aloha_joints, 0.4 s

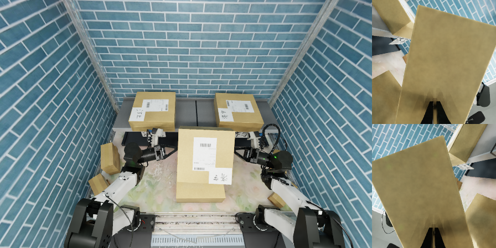R joints -6 62 22 58 -78 77, 246 -163 278, 30 95 6, 48 -9 -87, 2. L joints -9 68 27 49 67 -66, 255 106 275, 23 -97 6, -51 -7 85, 3. Camera -103 70 881, 64 -2 -77, -1 -100 2
[-0.154, 1.179, 0.470, 0.859, 1.175, -1.156, 0.03, -0.097, 1.087, 0.387, 1.014, -1.356, 1.352, 0.02]

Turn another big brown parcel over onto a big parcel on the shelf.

[-0.387, 1.301, 0.846, 0.637, 0.998, -1.486, 0.04, -0.313, 1.100, 0.637, 1.022, -1.477, 1.913, 0.03]
